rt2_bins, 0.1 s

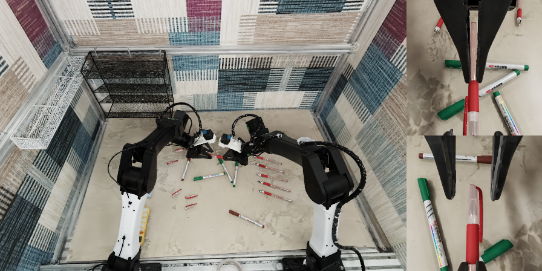R 408 -48 84, 13 73 -67, 98 -18 -1, 8. L 422 25 96, -16 -81 -57, -98 19 1, 31. Camera -113 56 880, 63 -1 -78, -3 -100 -1

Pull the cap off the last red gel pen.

0 128 128 128 128 128 128 255 128 128 127 128 128 128 169
